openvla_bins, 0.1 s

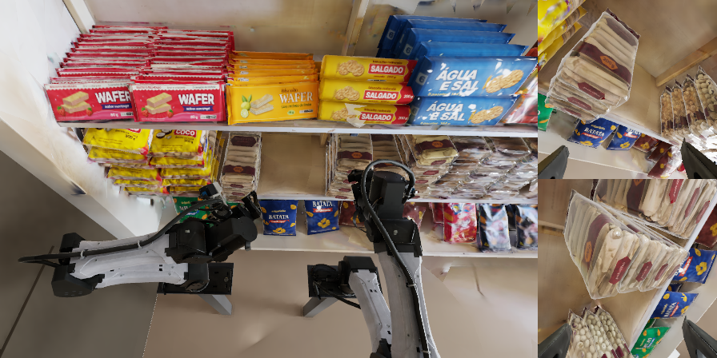R 257 23 736, 7 -35 94, 34 89 31, 92. L -81 63 734, 20 -54 82, 79 -40 -46, 92. Camera 852, 2 -55 -84

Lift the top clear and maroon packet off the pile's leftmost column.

127 129 132 135 124 143 255 128 128 128 128 128 129 255
